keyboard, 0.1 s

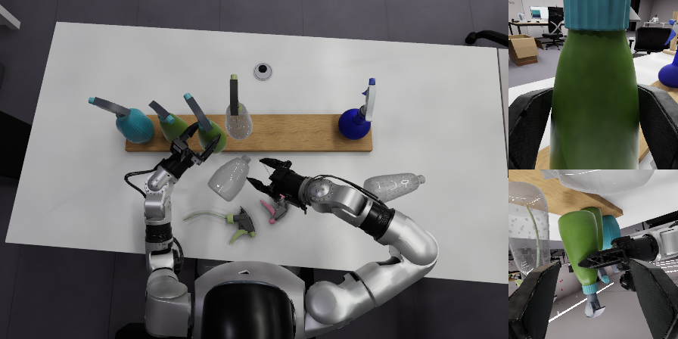R -5 687 136, -74 54 40, -57 -19 -80, 49. L -121 695 237, 65 -3 76, 76 -4 -65, 51. Camera 859, -2 98 20, 100 2 0

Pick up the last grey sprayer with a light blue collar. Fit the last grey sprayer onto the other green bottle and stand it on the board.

R> d5 f9 s3 k2 e2 l3 L> a5 f5 w7 q4 x40
